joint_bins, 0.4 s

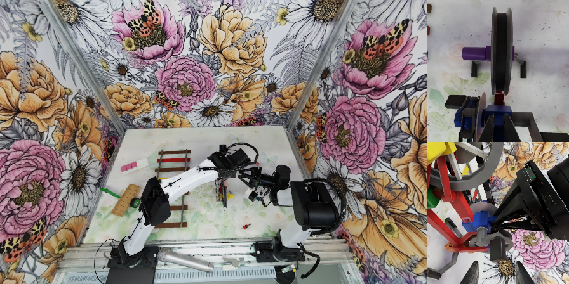R joints -4 96 22 63 -74 -92, 302 -164 150, 34 94 -6, 15 1 99, 37. L joints -58 128 120 -65 -25 -54, 327 -80 149, 51 0 -86, 1 -100 0, 10. Camera -98 -26 885, 63 -1 -77, -3 -100 0

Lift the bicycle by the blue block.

137 134 131 136 136 132 98 128 128 128 128 128 128 0
